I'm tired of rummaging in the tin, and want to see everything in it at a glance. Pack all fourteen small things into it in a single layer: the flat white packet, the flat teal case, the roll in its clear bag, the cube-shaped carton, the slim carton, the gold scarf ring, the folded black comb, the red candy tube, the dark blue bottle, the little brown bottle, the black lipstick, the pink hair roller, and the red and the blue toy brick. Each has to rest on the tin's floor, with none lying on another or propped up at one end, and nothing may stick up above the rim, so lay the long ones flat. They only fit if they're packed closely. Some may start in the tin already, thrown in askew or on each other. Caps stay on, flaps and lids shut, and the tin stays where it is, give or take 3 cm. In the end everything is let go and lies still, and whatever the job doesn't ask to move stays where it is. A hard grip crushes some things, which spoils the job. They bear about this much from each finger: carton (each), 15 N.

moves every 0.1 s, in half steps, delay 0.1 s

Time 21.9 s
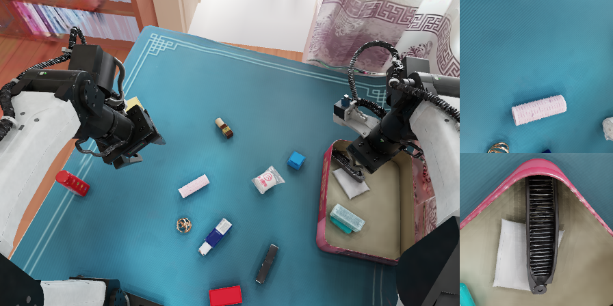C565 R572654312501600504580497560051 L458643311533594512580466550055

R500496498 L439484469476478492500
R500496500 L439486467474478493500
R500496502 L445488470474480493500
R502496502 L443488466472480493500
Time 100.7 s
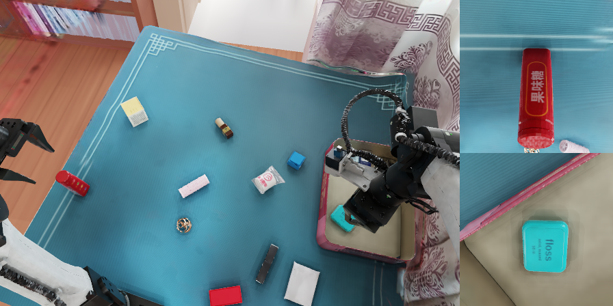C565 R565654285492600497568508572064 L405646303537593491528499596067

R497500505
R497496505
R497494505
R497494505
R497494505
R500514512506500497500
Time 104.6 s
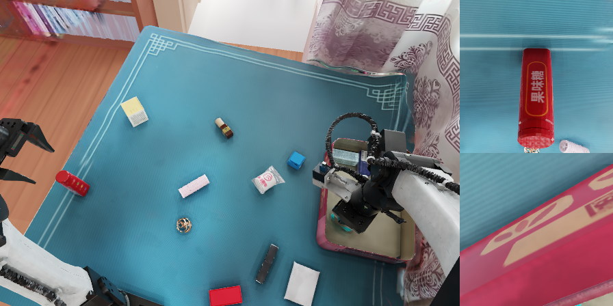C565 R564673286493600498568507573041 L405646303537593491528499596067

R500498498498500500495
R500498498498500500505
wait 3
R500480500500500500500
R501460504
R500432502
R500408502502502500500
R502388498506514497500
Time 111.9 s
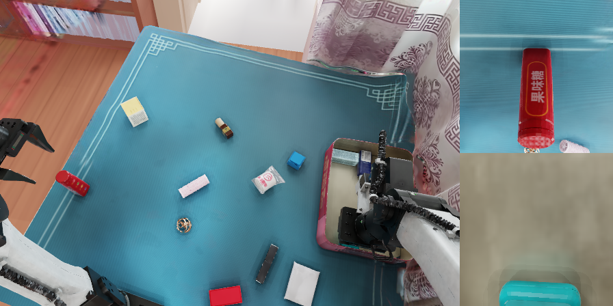C565 R566673275501600503598499478043 L405646303537593490528499596067

hold
hold
hold
hold
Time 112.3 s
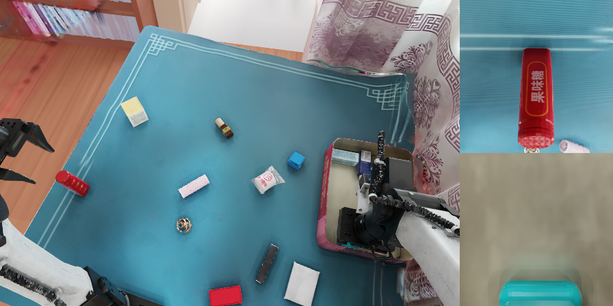C565 R566673274501600503598499478049 L405646303537593490528499596067

hold
R501478506
R501458508504500499500
R501428506
R499404494500500500500
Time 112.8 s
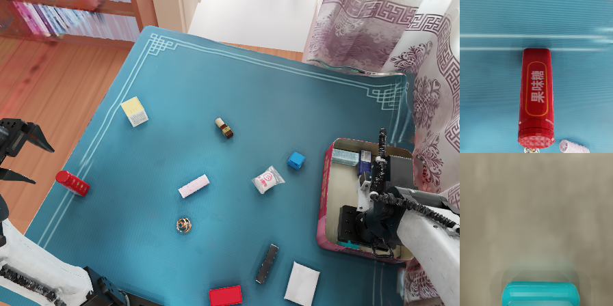C565 R566671276501600504598499479049 L405646303537593490528499596067

R486380492500502500500
R474366491500504500500
R450398471494510501500
R427434447488514502500
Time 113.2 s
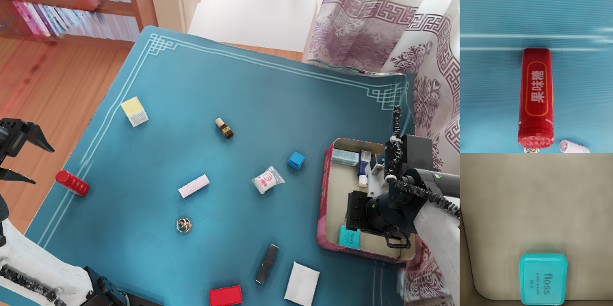C565 R565656280502600508598499479049 L405646303537593490528499596067

R415464427485518505500
R439476436486518503500
R442484442490522502500
R434490443490524502500
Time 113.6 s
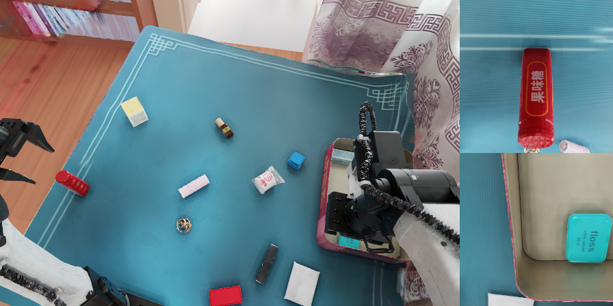C565 R553650275501600505597500477049 L405646303537593490528499596067

R422492442492526501500
R416492443492526501500
R420492446494528503500
R427494447494530501500
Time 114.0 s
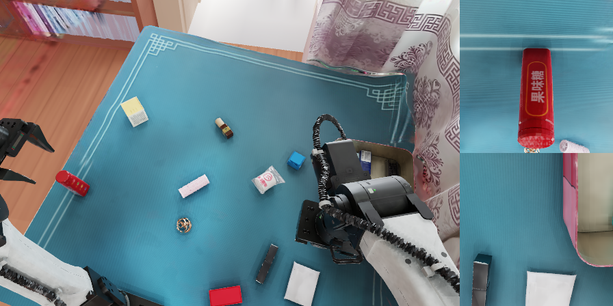C565 R539650270501600503596500472049 L405646303537593490528499596067

R453496454494526501500
R460498459496526501500
R466500462496524501500
R465500464496520503500
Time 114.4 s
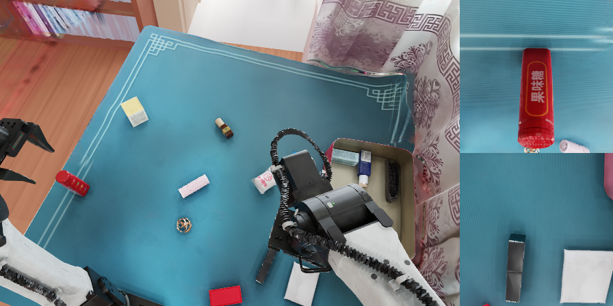C565 R529651266500600502594500465049 L405646303537593490528499596067

R465500468496518503500
R472500473498516502500
R484500479498514502500
R488504480498512502500
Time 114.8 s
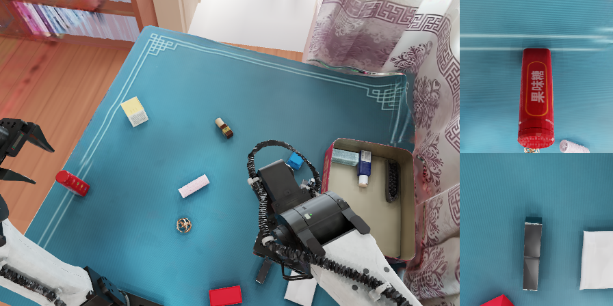C565 R523651264500600501592500461049 L405646303537593490528499596067

R490508481496512501500
R488512480496510501500
R488512482496508501500
R488516482496508501500
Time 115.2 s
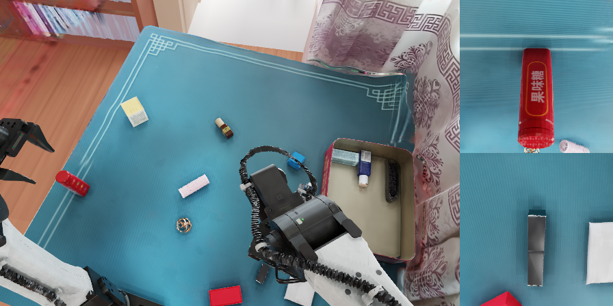C565 R521652262501600500591500458049 L405646303537593490528499596067

R491516483496508501500
R493512485496506501500
R495510487496506501500
R496508489498506500500
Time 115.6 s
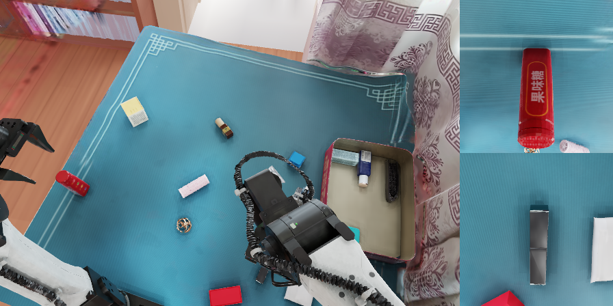C565 R520653261501600500590499457049 L405646303537593490528499596067

R498508488
R498508488
R500506490
R500504492
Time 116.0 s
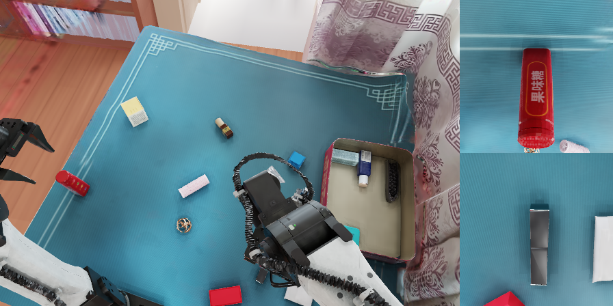C565 R520654261501600500590499456049 L405646303537593490528499596067

R499502494
R499500496
hold
hold
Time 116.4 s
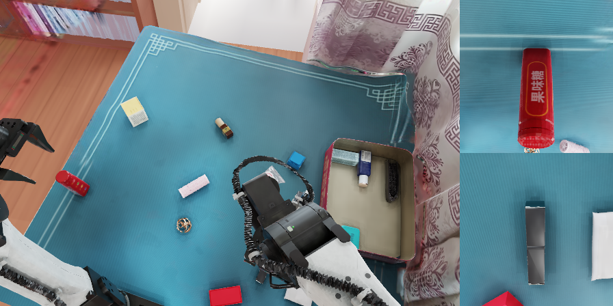C565 R520654260501600499589498455049 L405646303537593490528499596067

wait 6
R493514507503500504500
R489532516507498507500
R487554517507498507500
R487564517507498505500
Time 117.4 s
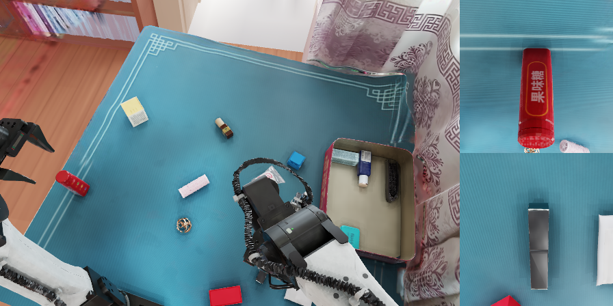C565 R520657260500600500589500455049 L405646303537593490528499596067

R489554516505500503500
R490550514
R492546512
R493544507
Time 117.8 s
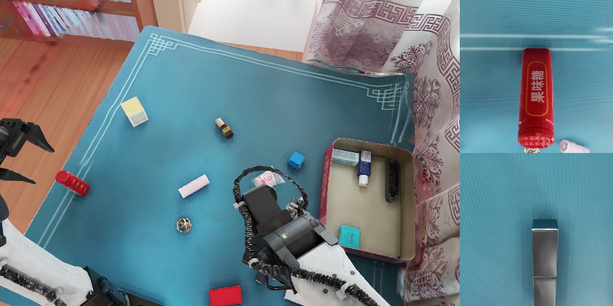C565 R519665261498600502589503455049 L405646303537593490528499596067

R495540505498500500500
R495530505
R498526500498500498500
R502524498495500497500
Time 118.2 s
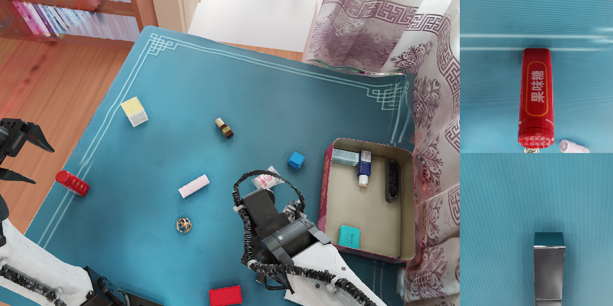C565 R519669261498600502589503455049 L405646303537593490528499596067

R503528493493500495500
R504528491493500495500
R504528491493500495500
R505520493495500497500
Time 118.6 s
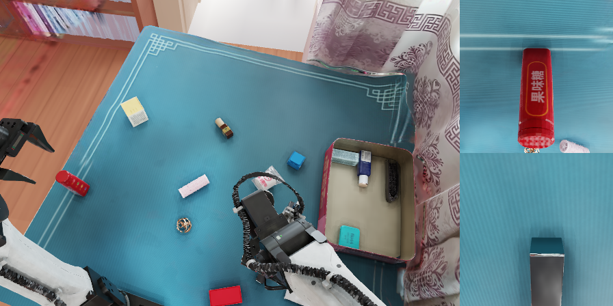C565 R519671260498600501589502455049 L405646303537593490528499596067

R502516498
R502514498
R502512498
R502512498
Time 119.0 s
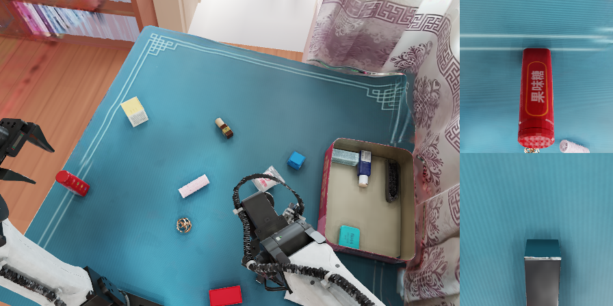C565 R519672260499600501589502455049 L405646303537593490528499596067

R502512498
R502510498
R502506498
hold
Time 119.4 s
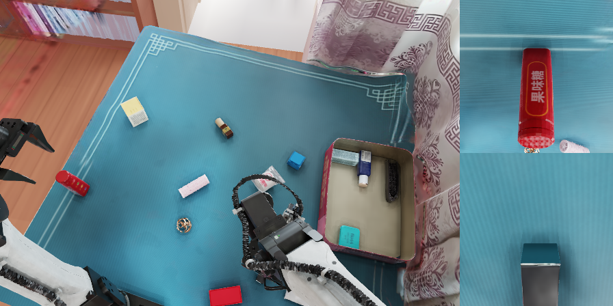C565 R519674260499600499589500455049 L405646303537593490528499596067

hold
hold
R500502500500500498461
R500500500500500498461
R500500500500500500481
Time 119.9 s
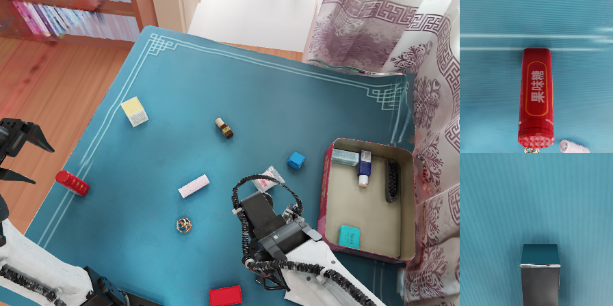C565 R519674260500600499589500455022 L405646303537593490528499596067

R502498500500500500495
R502500500500500500495
R500500500500500500495
R499478504500500500504
R499456506502500502500
R499424504
R499392504
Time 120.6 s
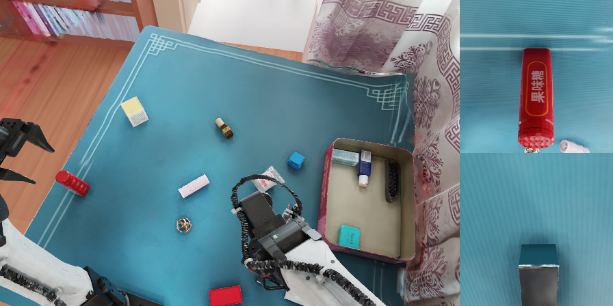C565 R519673260500600498589499455015 L405646303537593490528499596067

R514380508503486504500
R534384508502472502500
R559414489491456498500
R576436473485448495500
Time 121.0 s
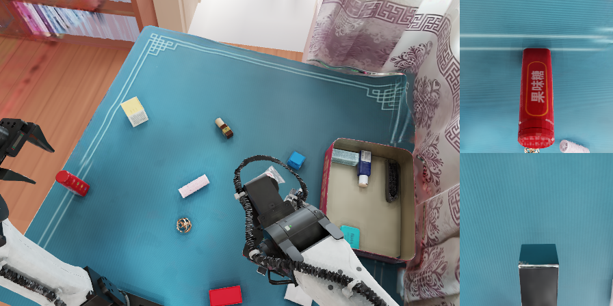C565 R520658263498600502592503460015 L405646303537593490528499596067

R574452474485440497500
R566456481488436500500
R558458495495434505500
R555458502498434509500
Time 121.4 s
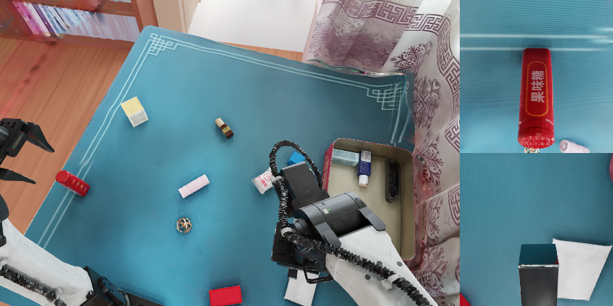C565 R532655262501600494598498482015 L405646303537593490528499596067

R555462502498434509500
R555462502500432508500
R553466502500432508500
R553470502500432508500
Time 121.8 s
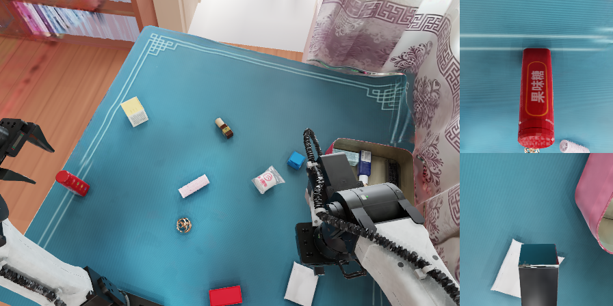C565 R542653263501600492600500510015 L405646303537593490528499596067

R554472504500434508500
R556474504498434509500
R556476504496432509500
R556482504496432509500
